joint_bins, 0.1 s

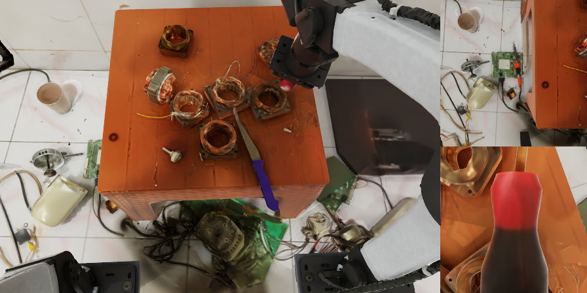R joints 16 103 76 -48 5 39, 380 -159 84, 29 -2 -96, -39 -92 -10, 36. L joints 14 77 98 -85 6 12, 268 299 302, 46 1 -89, 0 -100 -1, 93. Camera 23 8 615, 37 -3 -93, -4 -100 2

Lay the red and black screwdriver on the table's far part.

131 137 141 125 129 133 70 128 128 128 128 128 128 255
